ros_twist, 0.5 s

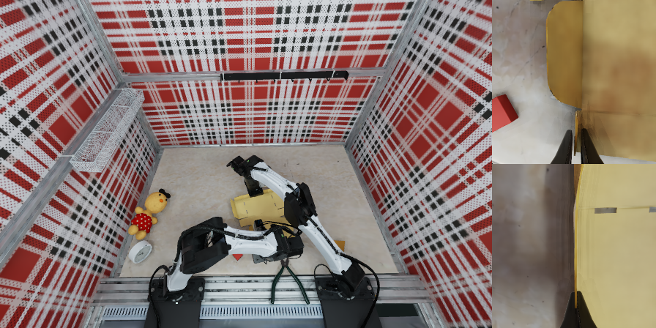R 401 1 34, 11 -16 -98, -96 -26 -7, 1. L 130 -6 26, 29 20 -94, 25 -96 -13, 11. Camera -123 35 884, 64 1 -77, 0 -100 -2

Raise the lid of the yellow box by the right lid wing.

right_twist: {linear: {x: 0.000, y: 0.000, z: 0.000}, angular: {x: 0.00, y: 0.00, z: 0.00}}
right_gripper: {position: 0.000}
left_twist: {linear: {x: 0.003, y: 0.000, z: 0.026}, angular: {x: -0.04, y: -0.01, z: 0.00}}
left_gripper: {position: 0.030}
